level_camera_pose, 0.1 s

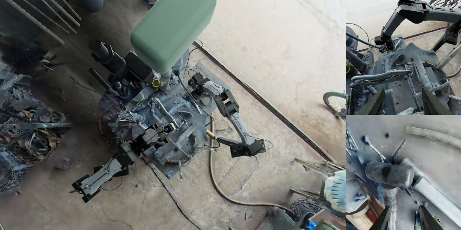R 162 1503 216, -19 96 -21, 78 28 57, 43. L -35 970 -21, 62 70 35, 51 -1 -86, 55. Camera 2073, -1 100 5, 100 1 0
R540876304481596479578528557043 L491742245562570535551499414055

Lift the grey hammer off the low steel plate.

R538874304478595479576531557044
